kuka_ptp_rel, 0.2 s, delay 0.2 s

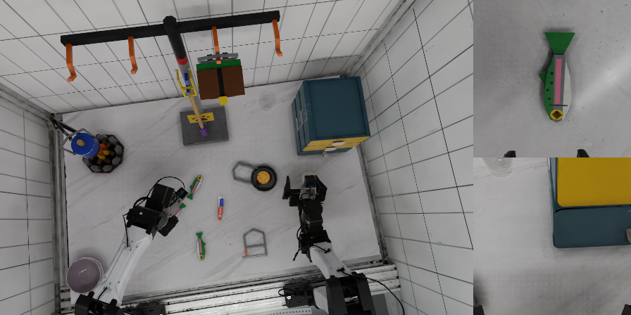R joints 1 90 22 41 8 4, 383 -321 73, 88 -12 -46, -13 -99 1, 94. L joints -25 108 81 -62 -2 22, 319 161 82, 3 3 -100, -74 -67 -4, 38. Camera 283 -74 1164, 19 -3 -98, -14 -99 0

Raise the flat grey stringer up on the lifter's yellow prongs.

L: PTP_REL {A1 0.06, A2 -0.04, A3 -0.18, A4 0.27, A5 -0.01, A6 0.05}
L: GRIP(39.7)
